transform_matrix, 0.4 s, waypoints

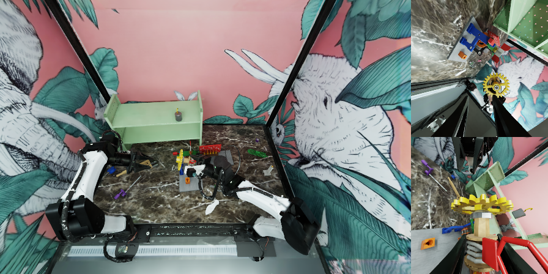R 272 8 239, 53 83 -20, 62 -21 76, 48. L 261 207 242, 19 -82 -54, 66 -30 69, 38. Camera -106 -46 891, 63 -2 -77, -1 -100 2
right matrix: -0.586 0.616 0.527 0.272 0.526 -0.206 0.825 0.008 0.617 0.761 -0.203 0.239; gripper: 0.048
left matrix: 0.731 0.656 0.186 0.261 0.481 -0.304 -0.822 0.207 -0.483 0.691 -0.538 0.242; gripper: 0.038

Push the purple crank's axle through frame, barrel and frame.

right matrix: -0.580 0.697 0.422 0.273 0.632 0.059 0.772 -0.013 0.514 0.715 -0.475 0.156; gripper: 0.005
left matrix: 0.857 0.403 0.321 0.258 0.489 -0.442 -0.752 0.242 -0.161 0.802 -0.576 0.241; gripper: 0.036
